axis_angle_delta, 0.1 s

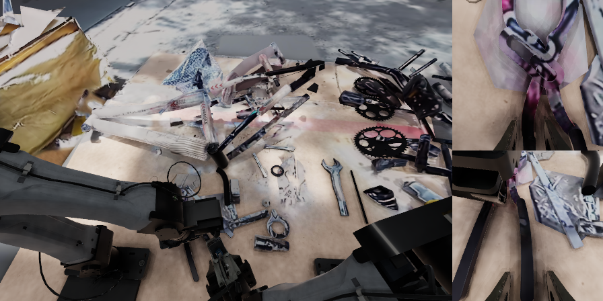R 18 28 13, 67 41 -62, 53 -85 1, 39. L 85 132 14, 22 9 -97, 38 -92 0, 30. Camera -84 -5 583, 63 5 -78, 5 -100 -2

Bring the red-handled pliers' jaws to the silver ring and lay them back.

right position: -0.1 0.0 -0.1; rotation: -0.52 0.64 0.56 0.9; gripper: 0.0
left position: -0.2 0.1 -0.1; rotation: 0.15 0.82 0.55 0.8; gripper: 0.0
